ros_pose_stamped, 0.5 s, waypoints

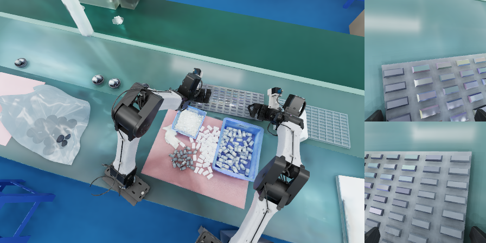R 612 -61 27, 42 57 -71, 55 -78 -30, 94. L 531 216 27, 75 -5 -66, 18 -94 28, 95. Camera 63 -7 798, 33 24 -91, 59 -81 0
right_pose: {position: {x: 0.6124, y: -0.0613, z: 0.0265}, orientation: {x: -0.895, y: -0.230, z: -0.296, w: 0.242}}
right_gripper: {position: 0.0935}
left_pose: {position: {x: 0.5315, y: 0.2157, z: 0.0268}, orientation: {x: 0.899, y: 0.141, z: 0.405, w: 0.092}}
left_gripper: {position: 0.0946}

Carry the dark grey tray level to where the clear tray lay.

right_pose: {position: {x: 0.6082, y: -0.0525, z: 0.0242}, orientation: {x: -0.901, y: -0.227, z: -0.281, w: 0.241}}
right_gripper: {position: 0.0941}
left_pose: {position: {x: 0.5324, y: 0.2122, z: 0.0285}, orientation: {x: 0.906, y: 0.139, z: 0.387, w: 0.095}}
